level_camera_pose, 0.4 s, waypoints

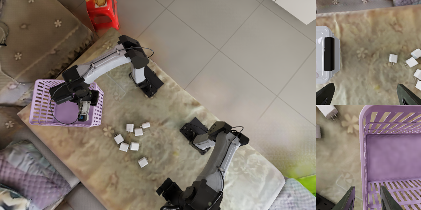R -330 800 133, -11 97 -21, -99 -10 5, 40. L 39 686 -264, -35 89 -30, -65 0 76, 92. Camera 987, 0 99 15, 100 0 0
R417700283489597479401490505040 L510672184465589470435500576092

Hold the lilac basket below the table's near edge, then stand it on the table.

R418713284490597479401491504034
